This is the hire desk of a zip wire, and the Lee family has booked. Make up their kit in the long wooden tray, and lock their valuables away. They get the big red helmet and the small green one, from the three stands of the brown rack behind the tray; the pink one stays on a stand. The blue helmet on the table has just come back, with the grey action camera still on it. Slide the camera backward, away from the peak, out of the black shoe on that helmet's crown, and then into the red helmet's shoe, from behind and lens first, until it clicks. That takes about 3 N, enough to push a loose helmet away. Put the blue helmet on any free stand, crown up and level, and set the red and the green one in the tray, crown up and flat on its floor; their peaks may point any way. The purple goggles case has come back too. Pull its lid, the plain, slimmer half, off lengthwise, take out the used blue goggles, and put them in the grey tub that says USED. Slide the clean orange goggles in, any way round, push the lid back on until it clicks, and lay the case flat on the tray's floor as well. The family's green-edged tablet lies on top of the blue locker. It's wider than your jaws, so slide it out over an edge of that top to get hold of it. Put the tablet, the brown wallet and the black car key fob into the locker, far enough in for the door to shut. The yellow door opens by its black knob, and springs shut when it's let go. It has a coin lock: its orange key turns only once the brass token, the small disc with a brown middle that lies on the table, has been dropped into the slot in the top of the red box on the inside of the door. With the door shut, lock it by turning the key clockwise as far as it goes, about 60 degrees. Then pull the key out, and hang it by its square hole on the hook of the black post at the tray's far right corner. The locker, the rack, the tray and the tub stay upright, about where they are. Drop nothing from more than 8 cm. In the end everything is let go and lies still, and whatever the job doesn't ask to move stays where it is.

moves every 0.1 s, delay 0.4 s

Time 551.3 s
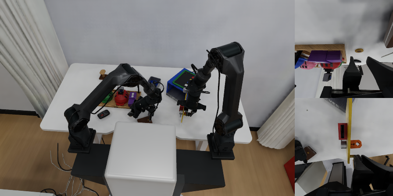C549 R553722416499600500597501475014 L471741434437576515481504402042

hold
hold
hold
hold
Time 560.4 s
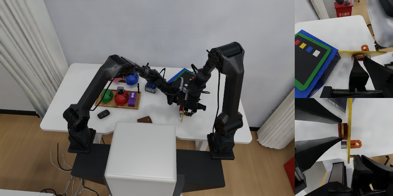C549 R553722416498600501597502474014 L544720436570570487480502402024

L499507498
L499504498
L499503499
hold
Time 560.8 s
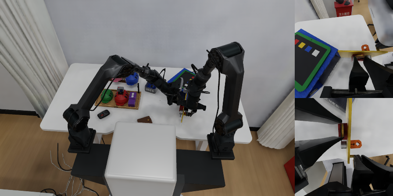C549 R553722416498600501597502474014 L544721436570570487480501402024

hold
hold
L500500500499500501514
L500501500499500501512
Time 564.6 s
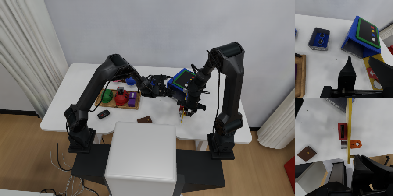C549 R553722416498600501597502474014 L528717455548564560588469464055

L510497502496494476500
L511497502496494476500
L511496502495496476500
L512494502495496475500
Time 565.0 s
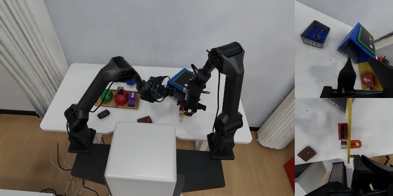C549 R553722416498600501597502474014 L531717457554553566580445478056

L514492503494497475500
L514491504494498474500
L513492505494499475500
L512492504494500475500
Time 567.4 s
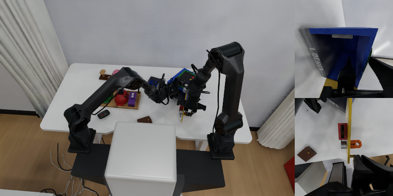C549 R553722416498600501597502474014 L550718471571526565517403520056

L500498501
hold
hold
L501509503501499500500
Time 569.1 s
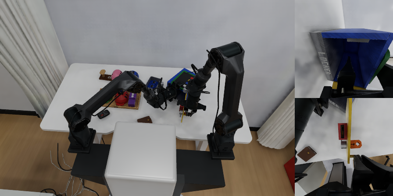C549 R553722416498600501597502474014 L548722470572519567513402514057

L484504479495500504500
L485487482495500505500
L489489487496500505500
L495491493498499502500
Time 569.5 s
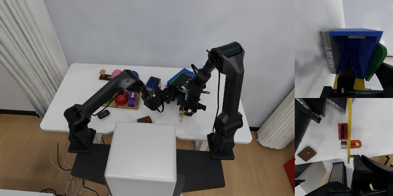C549 R553722416498600501597502474014 L544722466572519567513402514057

L498495497
L498499497
L498499498
L498499498
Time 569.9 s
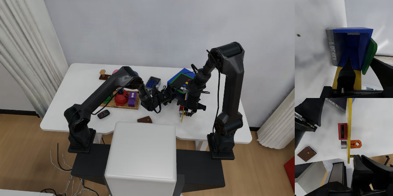C549 R553722416498600501597502474014 L540721461572524565517403517057

L498498498
L499499499
hold
hold
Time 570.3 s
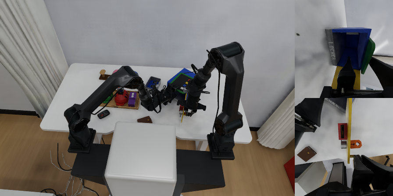C549 R553722416498600501597502474014 L540720461572524566517403518057

hold
L502492501500493501500
L503485503499486501500
L503486502499488500460
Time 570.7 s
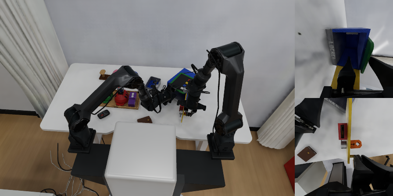C549 R553722416498600501597502474014 L540720460571525566517403518057

L502490503500493499460
L502495504501498499460
L502497504501500499477
L501498504501500499492
L499504502499500501492
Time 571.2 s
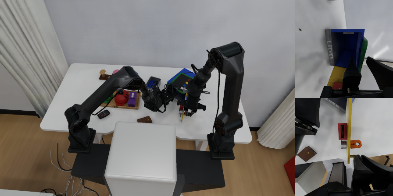C549 R553722416498600501597502474014 L540717460563526573516404521033

L499505501499500501493
L500505501
L499505501
L499505500
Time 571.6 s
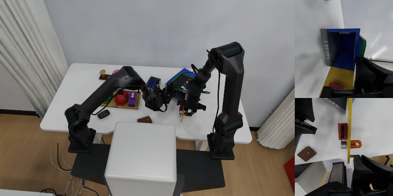C549 R553722416498600501597502474014 L541715461563524574514403519008

L499506500
L499506499
L498506499
L498505499
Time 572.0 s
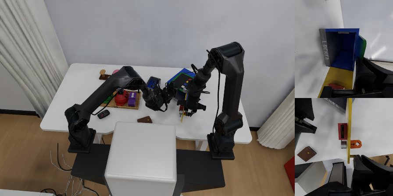C549 R553722416498600501597502474014 L541714461563523574514403519008

L498505499
L498505499
L499505499
L499504499
L499504499
L499503499
L499503500
L499503500
L499503500
L499502500
L499502500
L499502499
L499502499
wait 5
L498493499
L497483497498500500493
L496474497
L496468496498500500493
L485468494497505501493
L474468492497510503494
L476472494498510502494
L475473491498512502494
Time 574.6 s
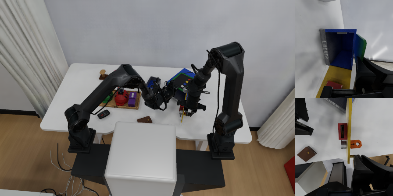C549 R553722416498600501597502474014 L540712460563526573516404521007

L473473488498513502494
L479474488498511502495
L478475485498510502495
L476475481498508503495
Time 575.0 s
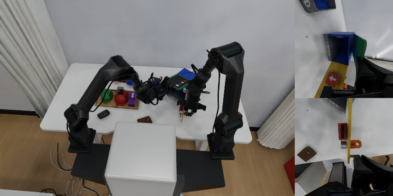C549 R553722416498600501597502474014 L531707458567534566522406526006

L481477483499507501495
L480477480499505501495
L478478477498504502495
L482478480499503501495
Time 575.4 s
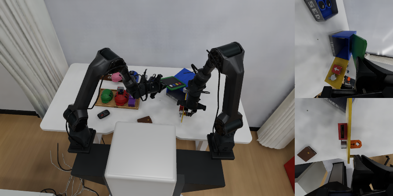C549 R553722416498600501597502474014 L521703454571542557530409529006

L488494483500503500495
L495506485502503498495
L506492495506503494495
L517492502509502491495
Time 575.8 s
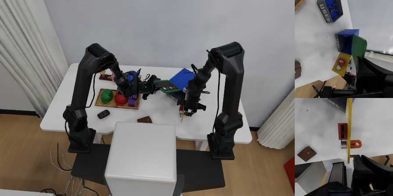C549 R553722416498600501597502474014 L512701447570550551538413532006

L523492507510501489495
L526494508511501489495
L525484511511501488495
L528478514512500488495
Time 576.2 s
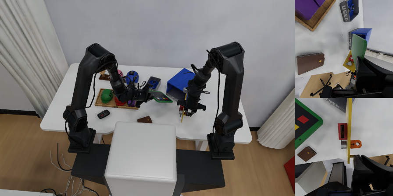C549 R553722416498600501597502474014 L505712440566560545545420540006

L530475515512499487495
L531475515512499487495
L529475515512499488495
L528473515512499488495
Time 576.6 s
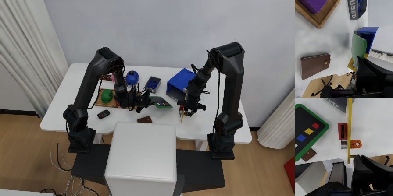C549 R553722416498600501597502474014 L506720438565561545546421541006

L527472514511499488495
L527471514511500488495
L527471514511500488495
L526471513511500488495
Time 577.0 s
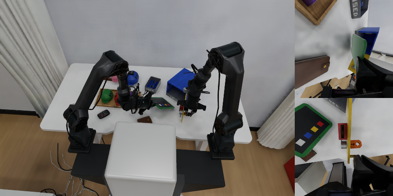C549 R553722416498600501597502474014 L508724438565559548544420540006

L524468513511500488495
L523466513511501489495
L522465513510501489495
L522465513510501489495
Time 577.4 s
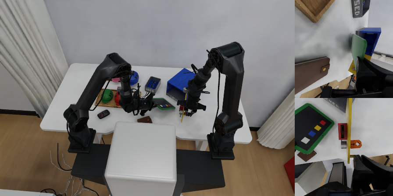C549 R553722416498600501597502474014 L510726439565558549543419540006

L522465512510501489495
L522465512510501489495
L518468511509501490495
L513475508507501493495
L507484505504500496495
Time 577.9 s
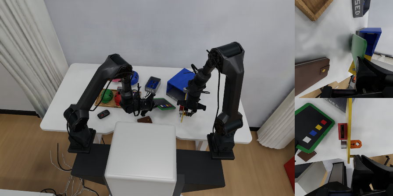C549 R553722416498600501597502474014 L511726439565557550542418540006

L503493502
hold
hold
hold
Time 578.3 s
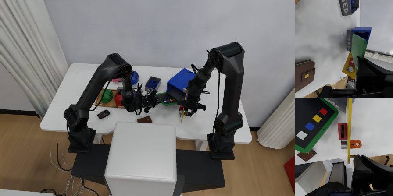C549 R553722416498600501597502474014 L516720442569548553535413533006

L510505506503497497495
L520509512505494495495
L527514516506493494495
L526518518505493495495
L524519520504494496495
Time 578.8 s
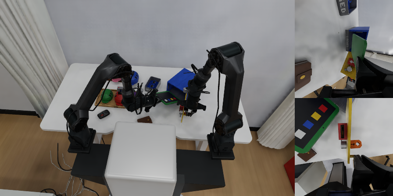C549 R553722416498600501597502474014 L516718442570547554534412532006

L522518521503495497495
L514514514502497499495
L511514512501498500495
L510516510
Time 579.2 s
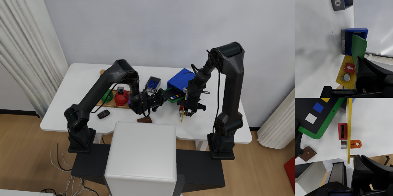C549 R553722416498600501597502474014 L526721448569537562525407528006

L510517510500499501495
L507516509
L503514506
L501515505
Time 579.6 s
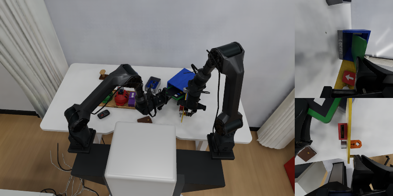C549 R553722416498600501597502474014 L531722453568532566520405524006

L500516504499499501495
L499516504
L498517503500500501495
L499515504
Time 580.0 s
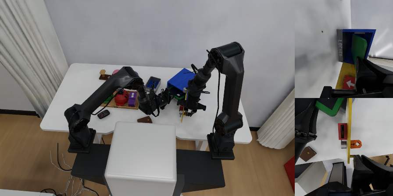C549 R553722416498600501597502474014 L536725456568530567519405523006

L499514504501500500495
L499510503
L498508502
L497506501500500501540
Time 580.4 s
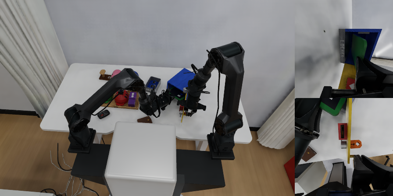C549 R553722416498600501597502474014 L537728457568530567519405523006

L497506501500500501540
L497507501499500501540
L497507501499500501540
L496508500499500502540
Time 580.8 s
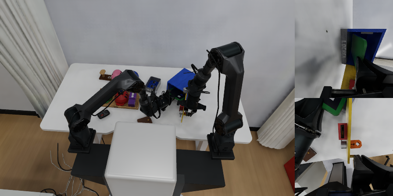C549 R553722416498600501597502474014 L537729457568529567518404522006

L497507499499500502532
L498506499499501501515
L499504498
L499503499
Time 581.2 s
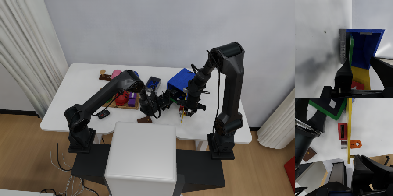C549 R553722416498600501597502474014 L537729458568528568518404522072

L500502498
L500502499
hold
hold
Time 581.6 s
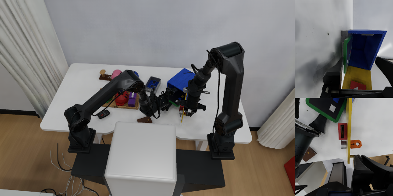C549 R553722416498600501597502474014 L536730458568528568518404522095

hold
hold
L489502489497500504500
L479503478495501508500
L482501481496501507500
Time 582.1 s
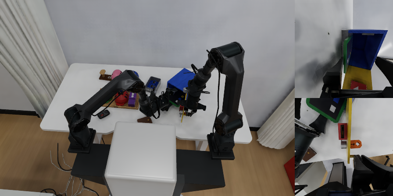C549 R553722416498600501597502474014 L536730458568529567519404522095

L486493484502505510500
L488488486507508514500
L485488484511512518500
L483490484512513520500
L481494484512514521500
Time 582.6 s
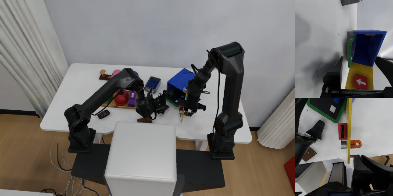C549 R553722416498600501597502474014 L530732453567536565526407526095

L480496485511514521500
L479498485511514520483
L479499484512515520483
L479499483512516520491
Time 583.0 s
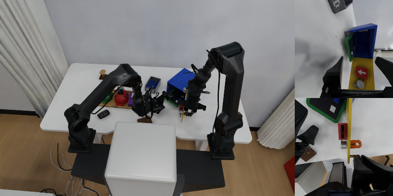C549 R553722416498600501597502474014 L526729448567542561544411513095

L479499483512516520500
L479500483511516519500
L478500483511517519500
L477501483511517518500
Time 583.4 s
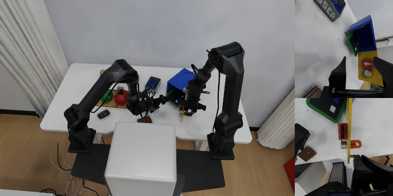C549 R553722416498600501597502474014 L519728443567550555563423494079

L477501482511518518500
L477501482511518518500
L477501482511519517500
L477502482511519517500
